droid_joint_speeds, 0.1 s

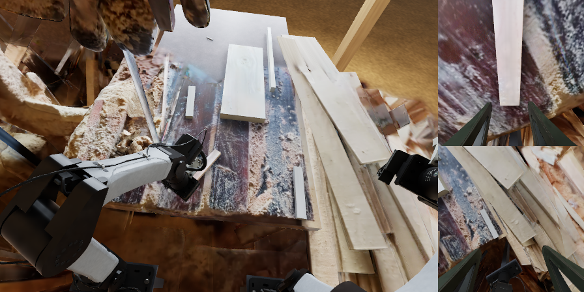R joints -42 77 97 -83 -6 -12, 219 -405 308, 41 -22 -88, -48 -87 -1, 92. L joints -27 95 52 -39 1 4, 267 94 24, 12 -8 -99, -51 -86 0, 57. Camera -2 -1 700, 56 -1 -83, 9 -99 7

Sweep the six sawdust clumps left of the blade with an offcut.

[0.00, 0.00, 0.00, 0.00, 0.00, 0.00, 0.00, -0.11, -0.42, 0.47, -0.88, -0.05, -0.15, 0.38]
